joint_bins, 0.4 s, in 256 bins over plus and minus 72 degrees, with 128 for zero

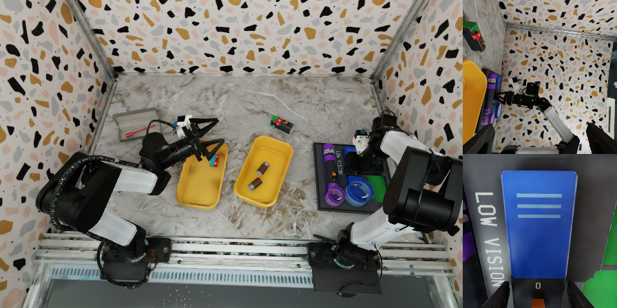R joints -18 92 51 -42 -2 -14, 269 -386 37, 12 -1 -99, -6 -100 1, 57. L joints -23 88 21 71 37 -101, 303 69 208, 51 -86 6, 9 13 99, 89. Camera -136 0 842, 50 3 -87, 3 -100 -2

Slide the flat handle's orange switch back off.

128 124 134 121 128 128 69 128 128 128 128 128 128 242
